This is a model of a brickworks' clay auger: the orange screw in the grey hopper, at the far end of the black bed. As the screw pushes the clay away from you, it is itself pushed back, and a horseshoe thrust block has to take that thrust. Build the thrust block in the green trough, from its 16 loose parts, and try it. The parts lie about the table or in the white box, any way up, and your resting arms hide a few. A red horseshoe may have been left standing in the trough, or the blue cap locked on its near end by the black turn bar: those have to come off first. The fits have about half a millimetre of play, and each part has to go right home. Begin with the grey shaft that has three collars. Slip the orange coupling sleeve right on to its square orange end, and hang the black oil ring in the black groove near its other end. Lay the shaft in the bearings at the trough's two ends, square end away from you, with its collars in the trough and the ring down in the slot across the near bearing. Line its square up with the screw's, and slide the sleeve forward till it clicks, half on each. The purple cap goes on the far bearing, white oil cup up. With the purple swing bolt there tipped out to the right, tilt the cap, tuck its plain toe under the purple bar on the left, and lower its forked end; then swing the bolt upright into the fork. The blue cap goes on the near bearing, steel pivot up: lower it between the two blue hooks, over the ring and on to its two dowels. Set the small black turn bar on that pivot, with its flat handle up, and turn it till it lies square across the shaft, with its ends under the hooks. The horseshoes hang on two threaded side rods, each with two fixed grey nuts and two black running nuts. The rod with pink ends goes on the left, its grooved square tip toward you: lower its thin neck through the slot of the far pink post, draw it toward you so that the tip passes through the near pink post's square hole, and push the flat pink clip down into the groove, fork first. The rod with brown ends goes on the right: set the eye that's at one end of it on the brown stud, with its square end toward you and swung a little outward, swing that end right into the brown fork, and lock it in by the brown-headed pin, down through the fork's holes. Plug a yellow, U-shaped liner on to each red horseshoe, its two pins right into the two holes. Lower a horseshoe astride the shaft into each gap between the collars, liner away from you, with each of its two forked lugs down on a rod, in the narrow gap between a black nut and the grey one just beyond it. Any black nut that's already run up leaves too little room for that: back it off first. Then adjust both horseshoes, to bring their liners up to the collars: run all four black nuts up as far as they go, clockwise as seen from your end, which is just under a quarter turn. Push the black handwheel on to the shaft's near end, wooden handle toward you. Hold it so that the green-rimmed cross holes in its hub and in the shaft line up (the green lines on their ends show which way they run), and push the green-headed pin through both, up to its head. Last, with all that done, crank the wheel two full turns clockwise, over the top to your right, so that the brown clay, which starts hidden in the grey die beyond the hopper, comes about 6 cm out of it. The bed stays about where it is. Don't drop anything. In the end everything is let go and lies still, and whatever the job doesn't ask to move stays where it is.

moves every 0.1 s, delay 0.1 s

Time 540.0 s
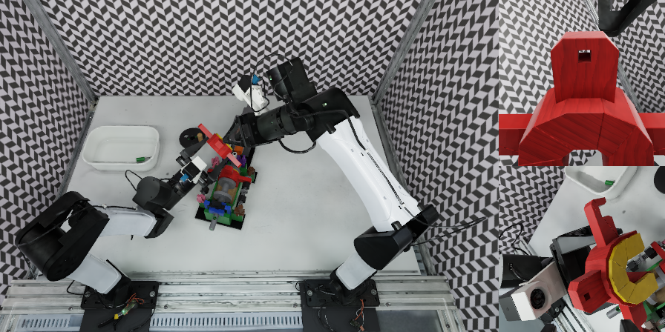C559 R487633349426564519559550563036 L479654360569467565572536441064

R508484509530499491500 L498509502483496489490
R506486510530499491500 L498510502483496489490
R506486511530499491500 L499510502483497489490
R506487512531499491500 L498511503483497489490
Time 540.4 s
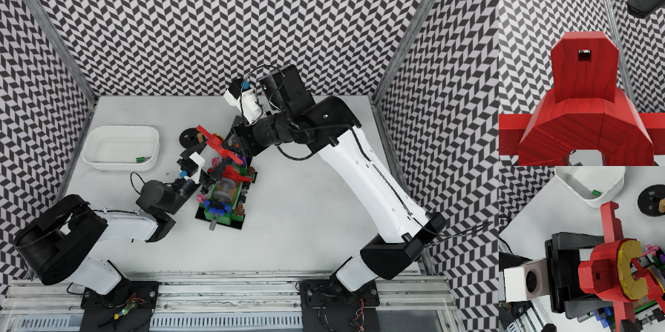C559 R486634348431567528559529575036 L479655360563469571577520440064

R506487513531499492500 L499511502483497490490
R505486514531499492500 L499511501483497490490
R504486515532499493500 L499511501483497490490
R502487516532499493500 L499511502483497489490
